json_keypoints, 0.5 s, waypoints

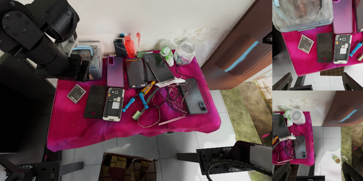R 274 -397 309, 48 0 -88, -2 -100 0, 93. L 276 166 176, 15 -4 -99, -18 -98 1, 87. Camera 46 1 558, 41 -6 -91, -8 -100 4
{"right": {"points": [216.8, -397.0, 414.5, 275.2, -340.9, 309.5, 273.4, -454.0, 308.9]}, "left": {"points": [257.8, 170.3, 294.4, 266.7, 113.5, 176.3, 285.8, 218.6, 175.5]}}

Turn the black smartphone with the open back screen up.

{"left": {"points": [283.6, 59.7, 221.0, 278.4, 4.3, 103.2, 297.8, 104.0, 99.3]}}
